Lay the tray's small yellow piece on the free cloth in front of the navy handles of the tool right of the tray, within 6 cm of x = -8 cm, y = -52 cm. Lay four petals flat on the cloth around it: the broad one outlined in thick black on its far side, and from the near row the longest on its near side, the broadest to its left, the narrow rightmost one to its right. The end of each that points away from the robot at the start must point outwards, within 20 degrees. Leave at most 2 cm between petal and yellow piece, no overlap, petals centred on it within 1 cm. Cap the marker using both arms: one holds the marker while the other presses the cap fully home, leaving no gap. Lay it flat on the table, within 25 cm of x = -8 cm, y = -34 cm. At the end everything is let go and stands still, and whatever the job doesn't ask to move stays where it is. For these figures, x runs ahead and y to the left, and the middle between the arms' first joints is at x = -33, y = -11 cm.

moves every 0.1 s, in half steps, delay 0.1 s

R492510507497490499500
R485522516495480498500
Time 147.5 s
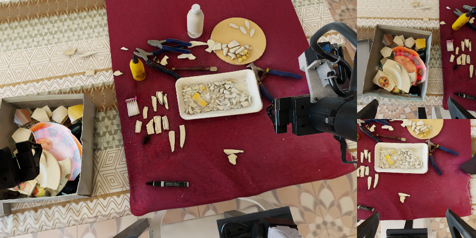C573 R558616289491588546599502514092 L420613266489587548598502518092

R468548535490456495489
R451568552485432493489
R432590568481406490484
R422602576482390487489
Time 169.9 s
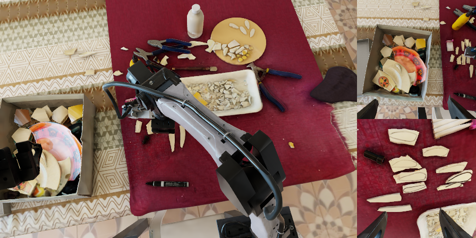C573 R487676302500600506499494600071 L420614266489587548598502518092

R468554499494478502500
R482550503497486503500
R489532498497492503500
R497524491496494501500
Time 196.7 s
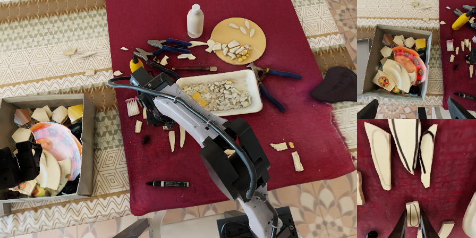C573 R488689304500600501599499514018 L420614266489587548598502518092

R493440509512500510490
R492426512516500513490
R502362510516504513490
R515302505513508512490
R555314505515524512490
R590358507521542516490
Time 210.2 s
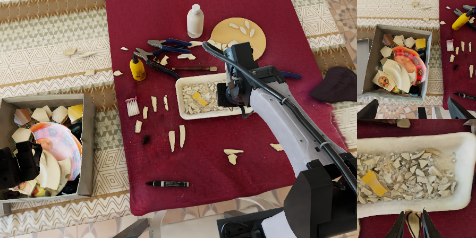C573 R545672315500597526600499505023 L420614266489587548598502518092

R636502452507480502490
R636498452509478501490
R634492454509478501490
R621490459511478500490
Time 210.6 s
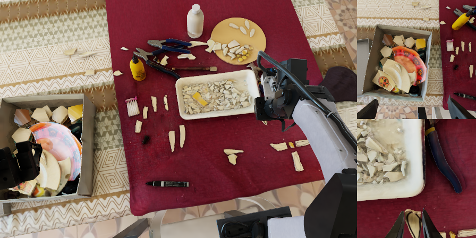C573 R569677307501597523600498506023 L420614266489587548598502518092

R610490468513476500490
R570504480513478500490
R537522490513480501490
R504534494508482504490
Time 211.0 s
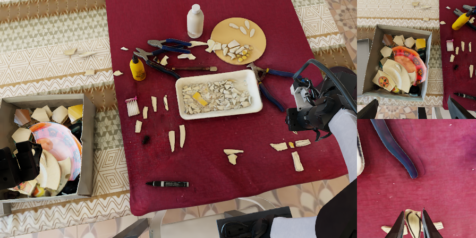C573 R589680301502597524599495510023 L420614266489587548598502518092

R490538495505486507490
R489518498507492506490
R487500500508494505490
R489490504508496505490
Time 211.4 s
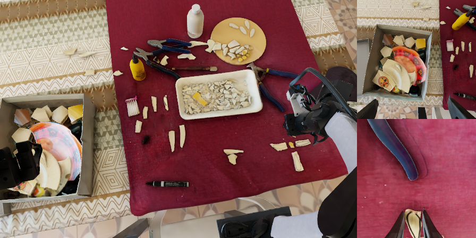C573 R590687300501597523599496515023 L420614266489587548598502518092

R489486506510496505490
R489486506510498505490
R489486504508498505490
R493484503508498504490
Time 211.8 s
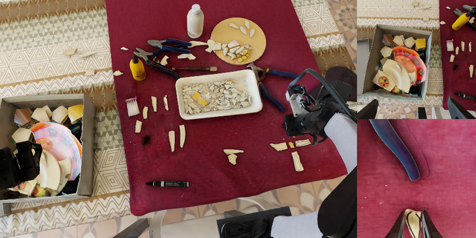C573 R589687300500597524599496516023 L420614266489587548598502518092

R496482506507498502490
R500484504506500500490
R500488504
R501494502
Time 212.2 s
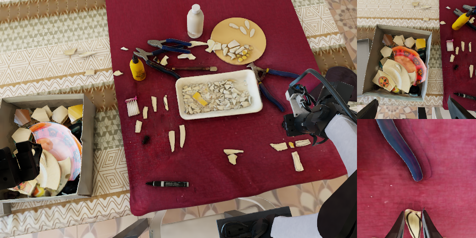C573 R589686300498596526599497516023 L420614266489587548598502518092

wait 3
R499508496498498501490
R497516493494496502490
R497522491493496503490
R497528491491496505490
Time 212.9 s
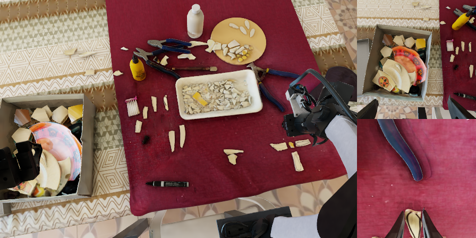C573 R588686300498596527599497517023 L420614266489587548598502518092

R496532489489498506490
R494534489488498507490
R495528491489498504514
R495522493493498503511
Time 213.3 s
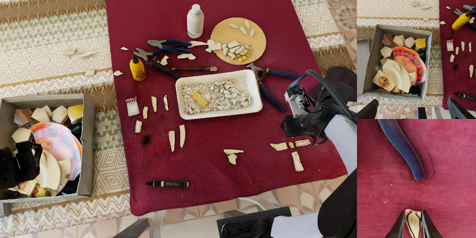C573 R588688300497597525598499517024 L420614266489587548598502518092

R496518495494498502506
R497518493493498503500
R495518493493498503500
R496518495493498503500
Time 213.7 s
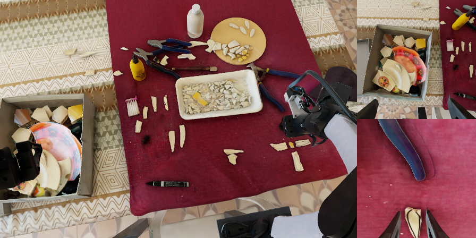C573 R588688300497597524598499518033 L420614266489587548598502518092

R498514494494498502500
R500498500500498500500
R501486504504498499500
R503474507507500497500
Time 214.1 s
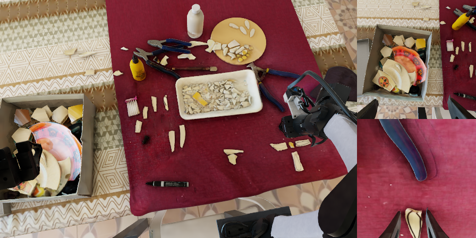C573 R588689299496597524598500518033 L420614266489587548598502518092

R504462511511500494500
R507450512514500493500
R507440514518500491500
R497380510517496494500
R487326500511494496500
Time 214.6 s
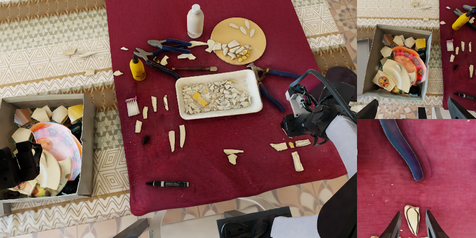C573 R588684299497597526598498519033 L420614266489587548598502518092

R449344494521474494500 L515496505502506499500
R413390490532458494500 L528492513504512500500
R365462452522442502500 L558528525509526501500
R346508429513434506500 L583564535513536501500
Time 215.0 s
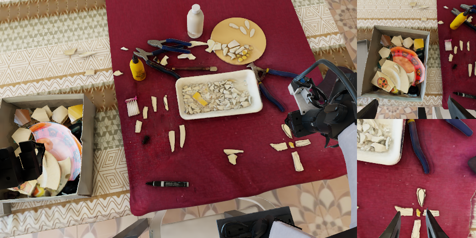C573 R579664296495594533595494531033 L423614268490586550599502515092

R342520425512432508500 L607606535512544498500
R344518430516432509500 L618626535509548497500
R345518434517434511500 L621626534509550495500
R346522431515434512500 L623620531509550495500
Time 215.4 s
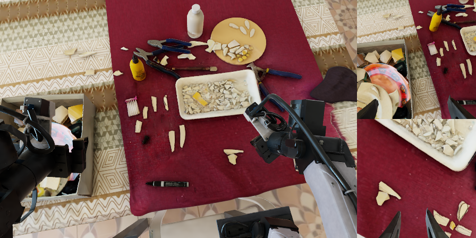C573 R553669283479593531577496564033 L439630277503580560599503490092

R347522427511436513500 L623612531511550494500
R348518424509438514500 L622610529508550493500
R350510424506442515500 L608624526504544494472
R352502423504446516500 L596644522499536496472
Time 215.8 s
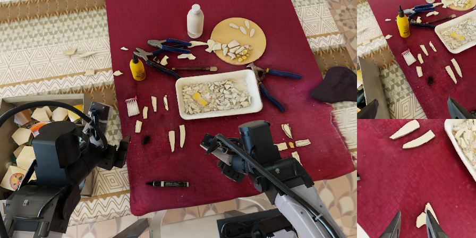C573 R523674269460589523539493592033 L461650286524572565593503462078

R357502425500450517500 L570650510493522498460
R363506425497452514500 L549646501491512499471
R398526438493464509500 L528620494492506501478
R426536457495476508500 L515600490492502501491
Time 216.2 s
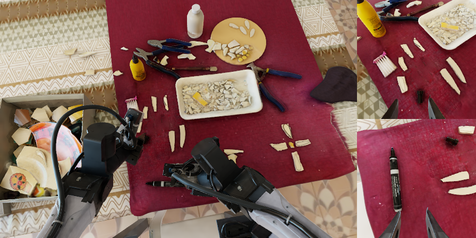C573 R502676259450586511511493599033 L471670290531572563588503453035

R459540477496490508500 L507576489494500500495
R484548480494496502500 L502566489494498500500
R496532484 L500546487494498500500
R496512489 L500530489494498500500
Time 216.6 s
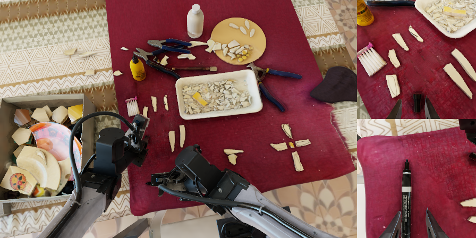C573 R495683256447585506503494600033 L472681290531572562588502452029

R495498493 L501514491
R494496496 L502512493
R494494496 L502510493
R494496496 L502510493
